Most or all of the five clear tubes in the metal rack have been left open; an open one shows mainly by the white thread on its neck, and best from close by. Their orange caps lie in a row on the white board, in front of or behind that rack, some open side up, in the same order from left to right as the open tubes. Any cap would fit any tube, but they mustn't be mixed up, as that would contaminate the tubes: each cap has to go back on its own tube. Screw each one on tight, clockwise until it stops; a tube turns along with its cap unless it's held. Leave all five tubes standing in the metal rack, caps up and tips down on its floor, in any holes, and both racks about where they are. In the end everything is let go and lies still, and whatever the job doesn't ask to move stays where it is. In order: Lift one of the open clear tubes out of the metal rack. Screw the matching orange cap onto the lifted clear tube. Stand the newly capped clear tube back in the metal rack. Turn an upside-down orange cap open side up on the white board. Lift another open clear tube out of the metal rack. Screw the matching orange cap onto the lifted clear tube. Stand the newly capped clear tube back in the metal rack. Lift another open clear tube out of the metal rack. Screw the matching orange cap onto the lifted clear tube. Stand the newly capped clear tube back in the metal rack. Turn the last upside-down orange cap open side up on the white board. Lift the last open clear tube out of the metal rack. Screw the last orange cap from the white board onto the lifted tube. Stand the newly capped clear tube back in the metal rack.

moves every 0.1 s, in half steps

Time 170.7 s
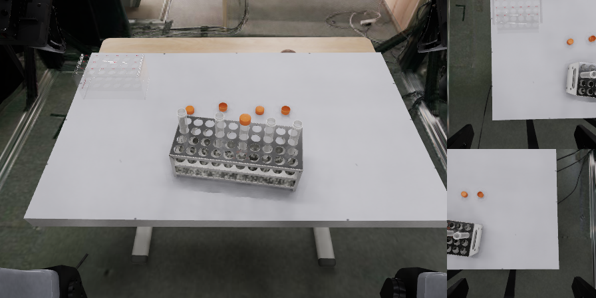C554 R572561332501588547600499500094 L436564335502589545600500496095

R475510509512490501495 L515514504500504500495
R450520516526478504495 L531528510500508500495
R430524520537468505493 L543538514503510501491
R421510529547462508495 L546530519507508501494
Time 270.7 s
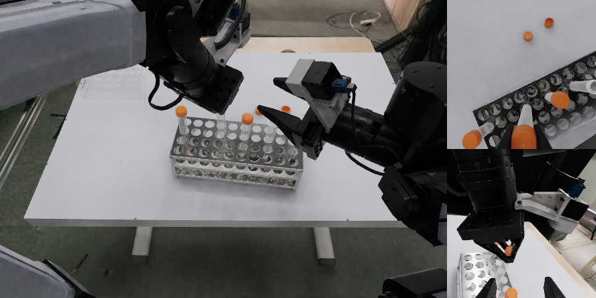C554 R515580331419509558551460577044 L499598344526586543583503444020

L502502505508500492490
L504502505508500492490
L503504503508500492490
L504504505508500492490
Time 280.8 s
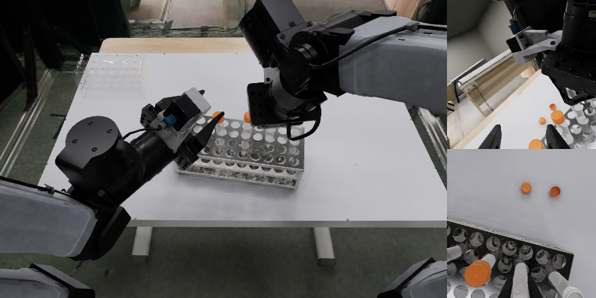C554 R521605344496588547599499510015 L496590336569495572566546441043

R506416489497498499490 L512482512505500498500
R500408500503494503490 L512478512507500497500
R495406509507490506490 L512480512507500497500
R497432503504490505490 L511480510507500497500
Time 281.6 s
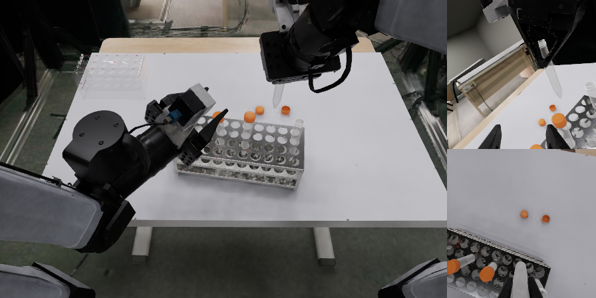C554 R523588351490584553598500519015 L498591338569495572565546440043

R463458525523458516490 L511480510507498497500
R458458508526454519490 L512476512507498497500
R458458490526456519490 L512476512507498497500
R454456470528454523490 L512476512509498496500
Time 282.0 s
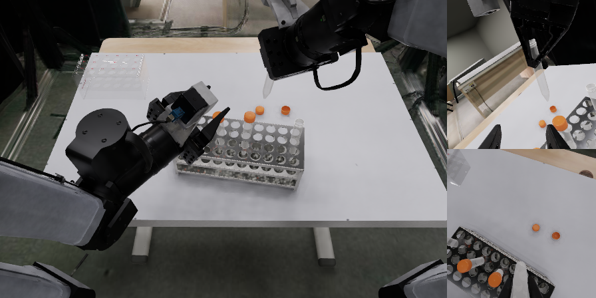C554 R519585353473578556592503539015 L498590339569495572565546440043

R449452468527456525490 L512480512507500497500
R456460474522464521490 L511482510507500497500
R457466477520466520490 L511476510509500496500
R462472478517468519490 L510474509509500496500
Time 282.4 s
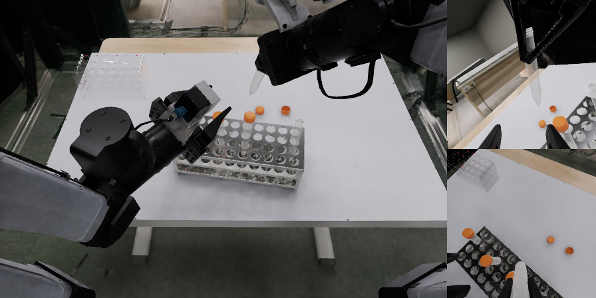C554 R514581349460571558585505553015 L499591339569496572565546440043

R465476476515470519490 L510476509509500496500
R466472478514472518490 L510476509509500496500
R474472485511480515490 L510476507507500497500
R476476486511480515490 L510476507507500497500
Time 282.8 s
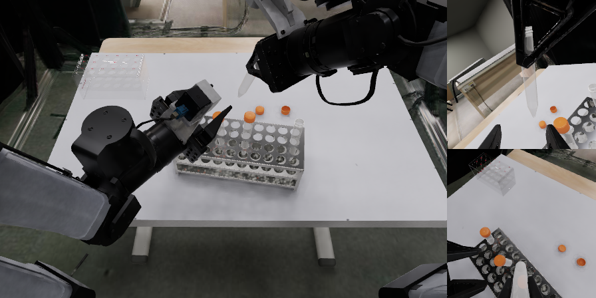C554 R510580346449566555577507563015 L499591340569496572565546440043

R477480484512476517490 L510476507507500497500
R478482479513472518490 L512476508507500497500
R476478480514472518490 L510482507507498497500
R477474484513478514490 L504490505
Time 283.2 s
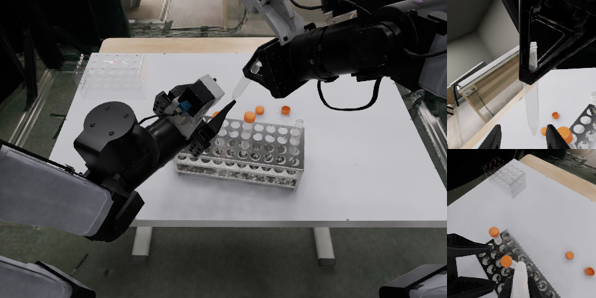C554 R508580345441562552571509570015 L501589341570493571565547441043

R481474487510484513490 L502496504
R487476490509488509490 L500494504
R489480490506492508490 L501494502
R491484491505492506490 L501494502
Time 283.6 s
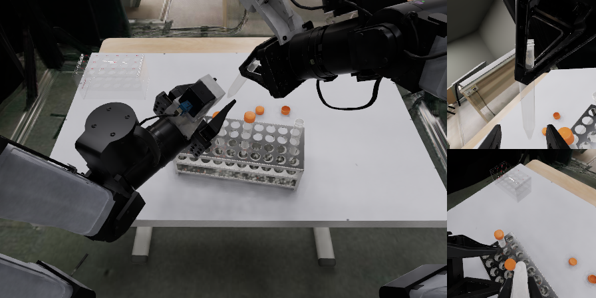C554 R507579344438560551568509573015 L501588341569492572566547442043

R493484490505494506490 L501496502
R494486492505494506490 L501496502
R496490495
hold
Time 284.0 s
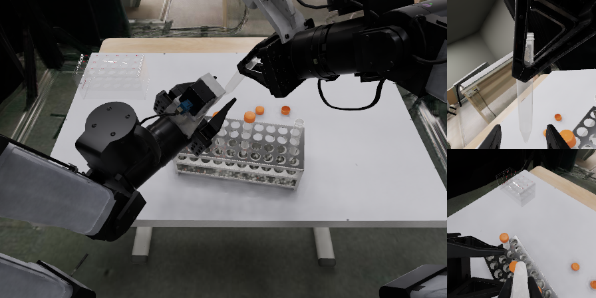C554 R506577343435556551566509575015 L501588341569492572567548442043

hold
hold
R503504501
R503504501
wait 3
L512498512
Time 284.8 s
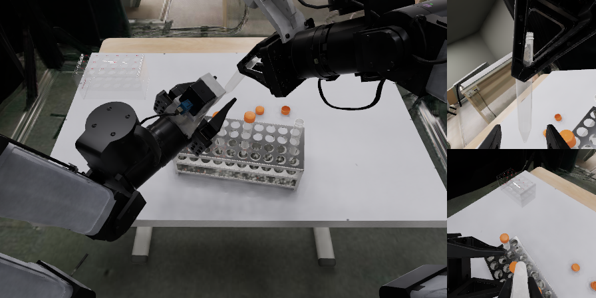C554 R506577343434556551566509575015 L501588341569491572567548442043

L526494524
L535496535498500501494
L535502539496500502494
L520510526495498502500
